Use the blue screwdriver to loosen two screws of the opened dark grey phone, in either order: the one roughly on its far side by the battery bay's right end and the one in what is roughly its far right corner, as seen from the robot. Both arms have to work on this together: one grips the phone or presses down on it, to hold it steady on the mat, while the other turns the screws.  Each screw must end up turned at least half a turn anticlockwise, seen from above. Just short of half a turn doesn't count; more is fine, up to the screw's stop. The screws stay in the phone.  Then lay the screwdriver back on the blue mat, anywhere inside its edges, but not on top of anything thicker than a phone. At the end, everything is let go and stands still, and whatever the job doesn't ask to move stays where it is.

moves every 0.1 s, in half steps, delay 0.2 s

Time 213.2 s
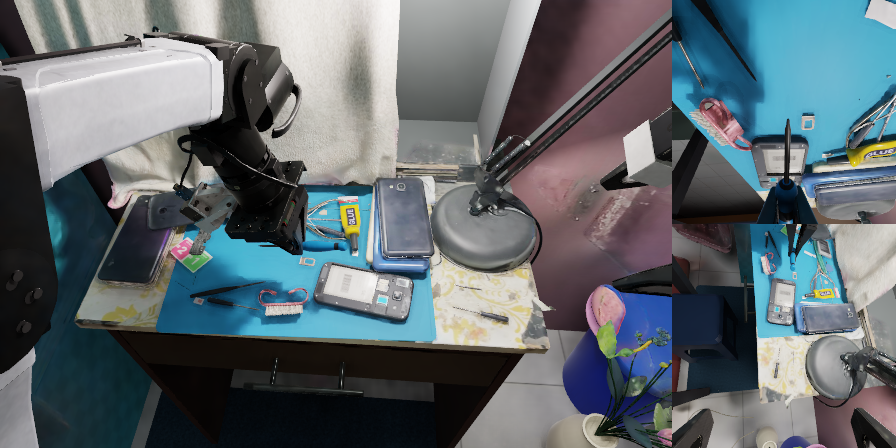C553 R553581310436573523515482597093 L481620334526596495525499597011

R488494490493500512500 L432562522505504535500
R489494491494500508500 L459556515502504523500
R492494494495500506500 L472552508500504516500
R495496496 L478540505500502510500
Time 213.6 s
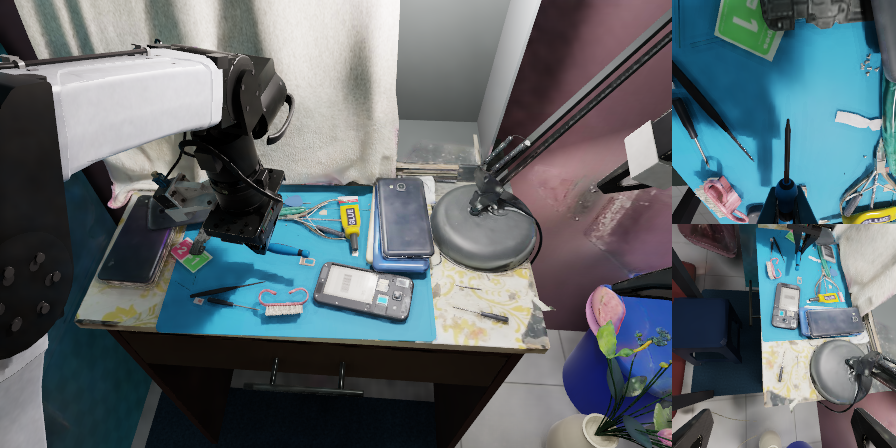C553 R552580309434572521514484598093 L470627339505600499526499597011

L480532502499502507500
L481528498496502507500
L481528498496502507500
L483526496496502507500
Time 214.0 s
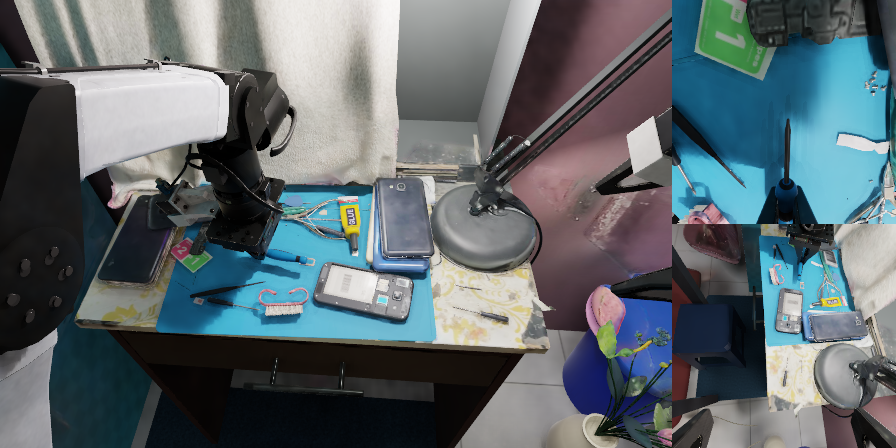C553 R551580308432571520514486598093 L470631340503600501526498596011

L481526495496502507500
L481522495496502507500
L482522493494502508500
L482520493494502508500
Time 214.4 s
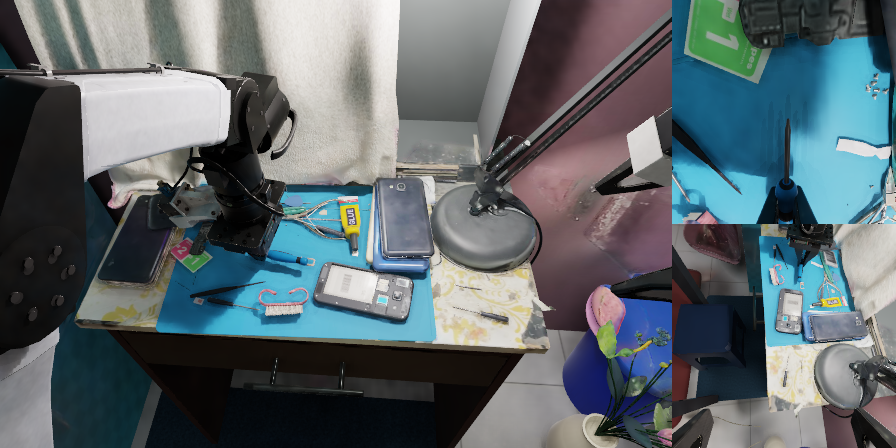C553 R551579308432571520514486598093 L470632340503600502526498596011

L482518493494502508500
L482516493496502507500
L481514495496502507500
L484514494495502506500
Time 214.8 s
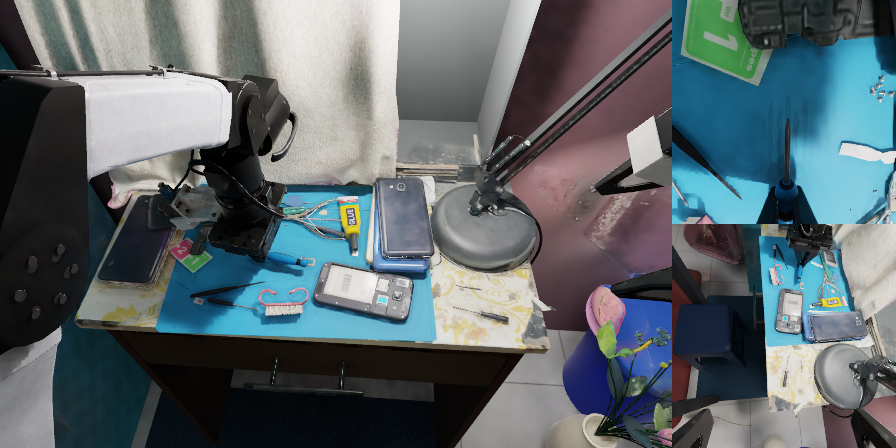C553 R551579308432571520514486598093 L469633340503600501527498596011

L487512494496500505500
L491506495
L497500497
L498498496
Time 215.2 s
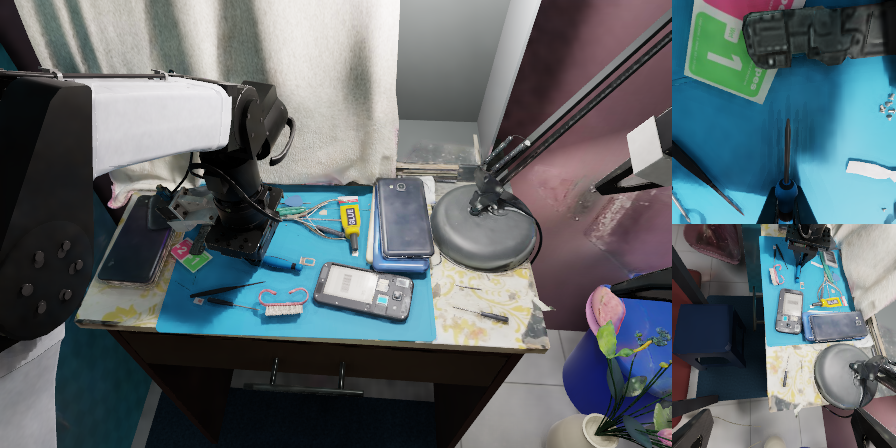C553 R551579308432571520514486598093 L468635340500600500527500596011

L498498496499500502514
L498498496499500502510
L498500493499500502505
L496500489
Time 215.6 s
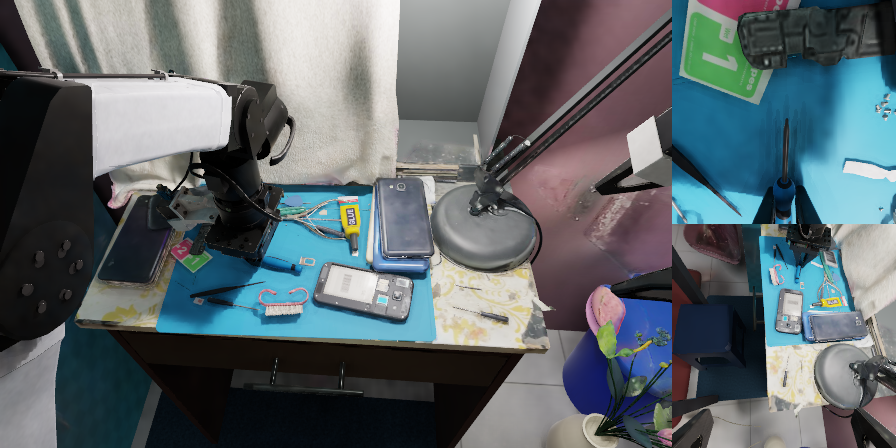C553 R551579308432571520514486598093 L468635341501600501527499596018

L496500489
L496500489
L496486489
L496474489
L496444489
L500414500
L489384504507500495521
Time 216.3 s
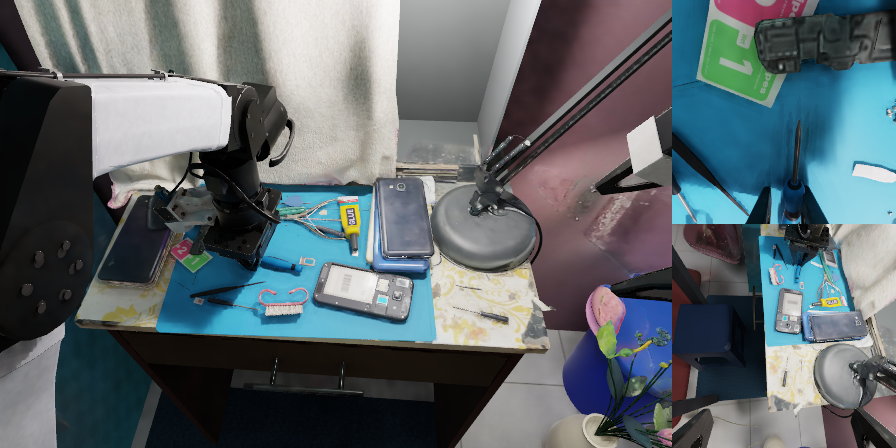C553 R551580308432571520514486598093 L467635338498600497527503596021

L478362505514500493521
L459362490514500493535
L450372479514500493525
L454388477512502495531
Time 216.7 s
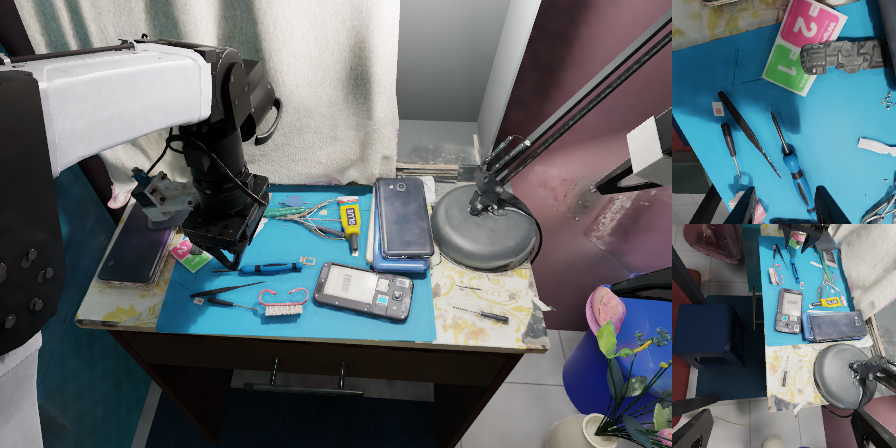C553 R551580308432571520514486598093 L463622334497600494527507596046

L460402480509504495519
L470422483509504495521
L478432492509504495512
L489446507512504495506
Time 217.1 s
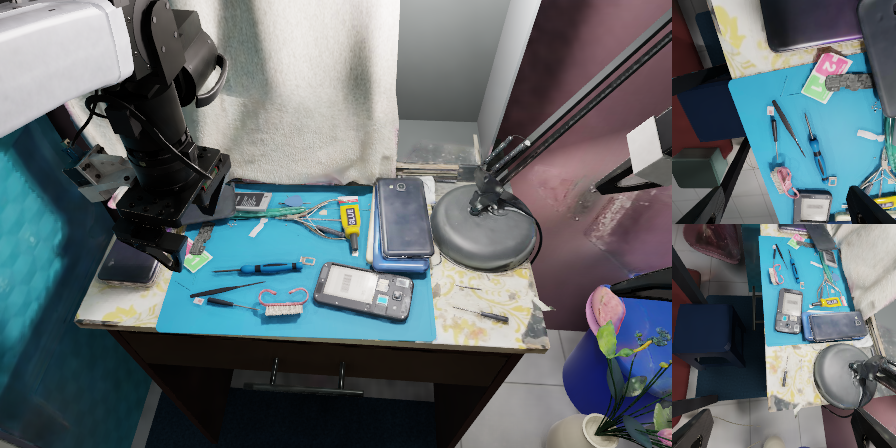C553 R551580308432571520514486598093 L453608328497600494526506596085

L502456517515504494500
L506466524516502493500
L510470526518502494500
L510470529518500494500
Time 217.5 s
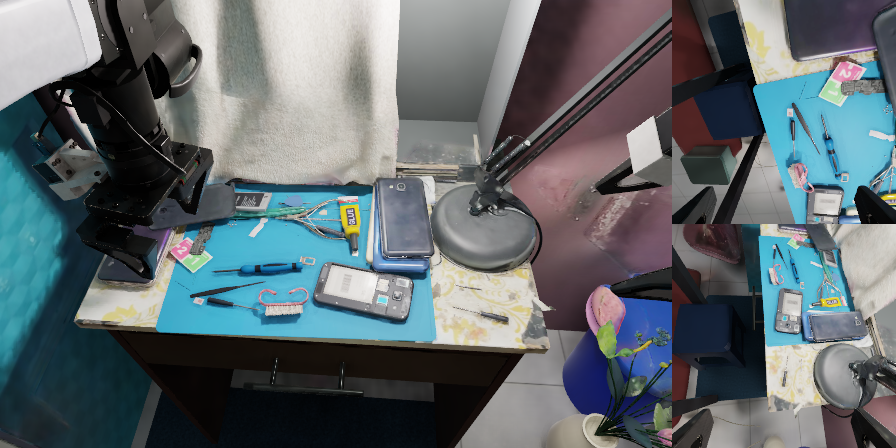C553 R551580308432571520514486598093 L450604325497600491527509596093

L510470529519500492500
L510472526518500494500
L509482520514500496500
L507492516508500496500
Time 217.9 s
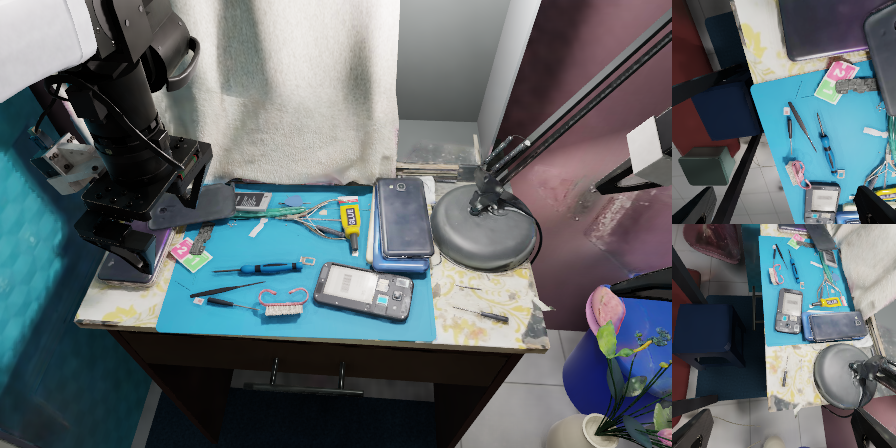C553 R551580308432571520514486598093 L450601326498600494527506596093

L507502511
L506504505
L503506503
L503506500
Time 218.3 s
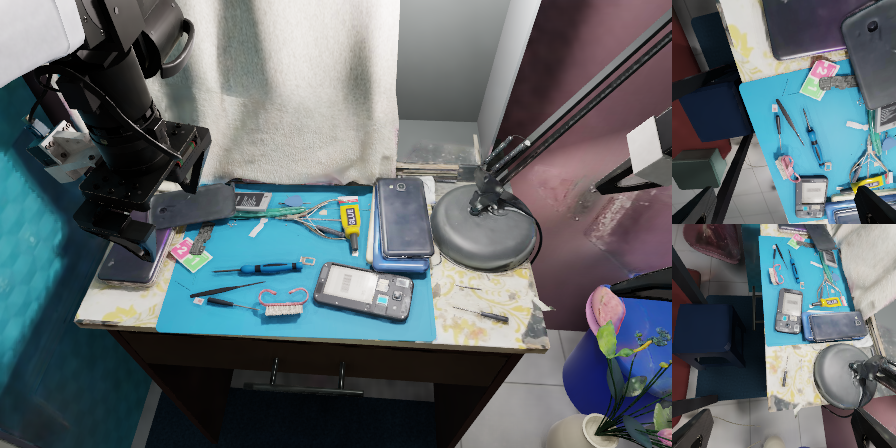C553 R551580308432571520514486598093 L451599328499600500527501596093

L501506498
L501506498
L500504497
L500504497
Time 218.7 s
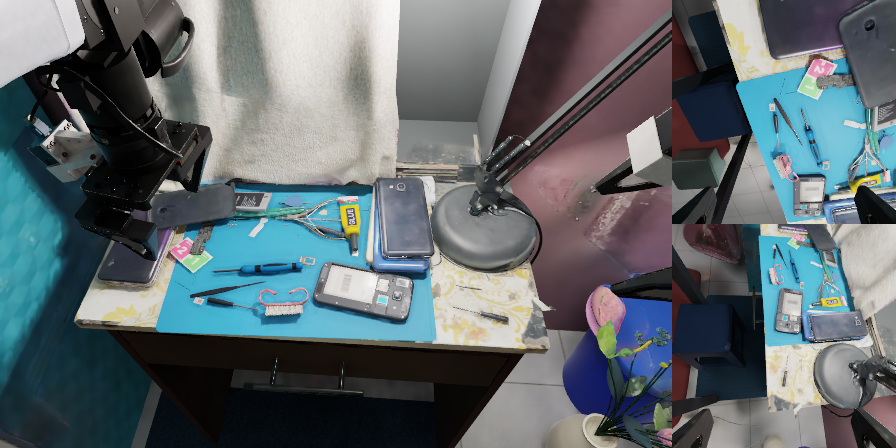C553 R551580308432571520514486598093 L451599329500600500527500596093

L500504497
L500504497
L498504499
L498504499
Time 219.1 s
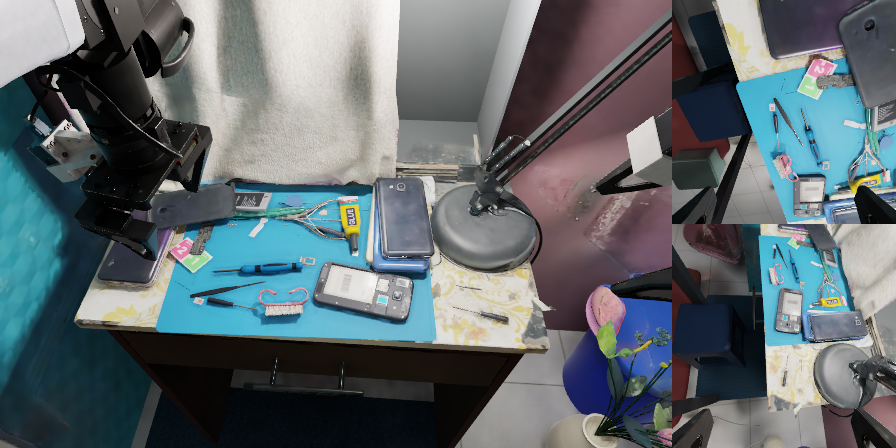C553 R551580308432571520514486598093 L451599329500600500527500596093

L498504499
L500504497
L500504497
hold
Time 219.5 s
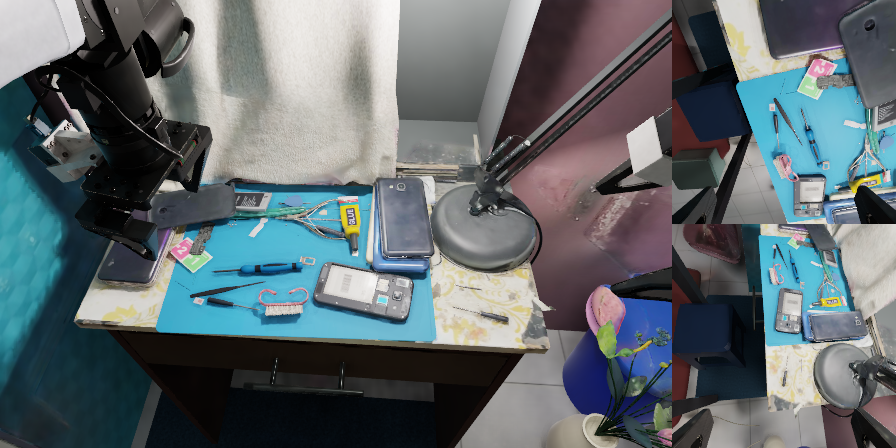C553 R551580308432571520514486598093 L451599329500600500527500596093

hold
hold
hold
hold
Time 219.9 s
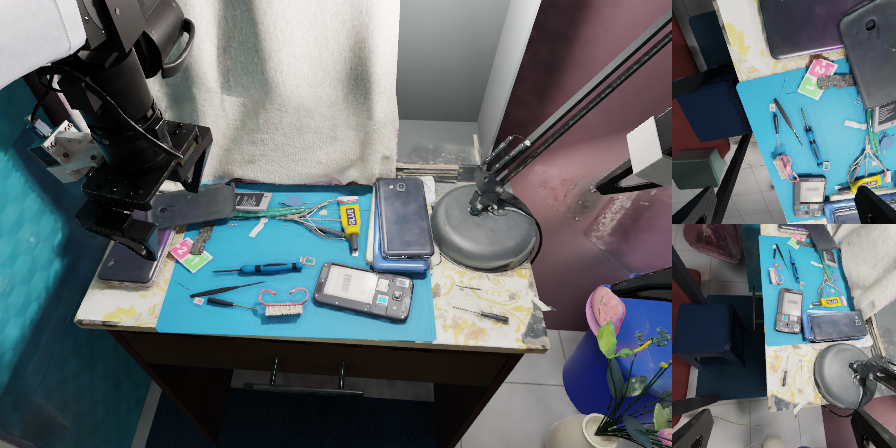C553 R551580308432571520514486598093 L451599329500600500527500596093

done
